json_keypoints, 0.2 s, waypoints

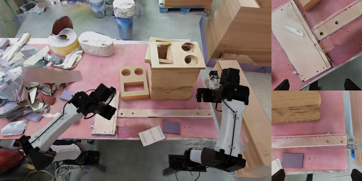R 276 -360 285, 46 -2 -89, 0 -100 2, 95. L 212 156 208, 34 -15 -93, -48 -87 -3, 78. Camera -137 -6 954, 54 2 -84, 5 -100 1
{"right": {"points": [221.6, -357.7, 391.3, 276.5, -302.4, 283.5, 276.2, -417.0, 285.6]}, "left": {"points": [171.7, 174.7, 319.4, 188.7, 113.7, 206.4, 236.1, 199.1, 209.6]}}

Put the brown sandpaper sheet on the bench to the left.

{"left": {"points": [169.3, 149.5, 309.5, 185.8, 90.4, 196.7, 233.8, 167.7, 200.0]}}
